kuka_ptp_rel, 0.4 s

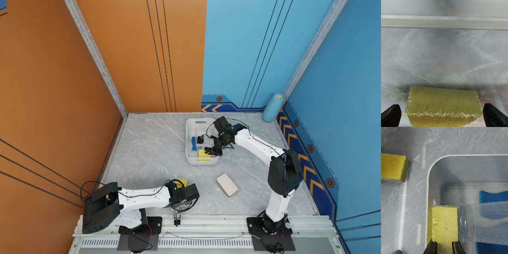R joints 30 108 89 -51 -31 -55, 324 -17 134, -1 59 -81, 100 1 0, 14. L joints -69 76 35 -42 -19 110, 128 130 20, 34 2 -94, -4 100 1, 92. Camera -113 56 881, 64 1 -77, 1 -100 -1

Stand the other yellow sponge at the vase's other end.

R: PTP_REL {A1 -0.17, A2 1.01, A3 -0.54, A4 1.52, A5 -0.06, A6 -0.18}
R: GRIP(11.8)
L: PTP_REL {A1 -0.01, A2 -0.03, A3 -0.19, A4 0.02, A5 0.00, A6 -0.02}
L: GRIP(91.9)
